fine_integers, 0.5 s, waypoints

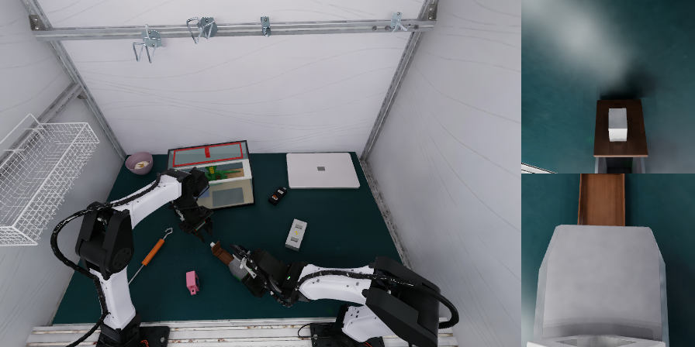R 173 -30 41, 39 50 -77, 79 -62 0, 58. L 282 116 89, -27 -27 -92, 74 -67 -1, 28. Camera -129 -75 856, 67 0 -74, -2 -100 -2
17256,-3026,4089,-24305,-11833,-8726,5813,28164,11582,8913,26950,11928,-5456,2800

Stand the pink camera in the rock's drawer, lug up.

17253,-3031,4086,-24300,-11856,-8727,1722,17033,12610,12603,32009,8575,1270,3782
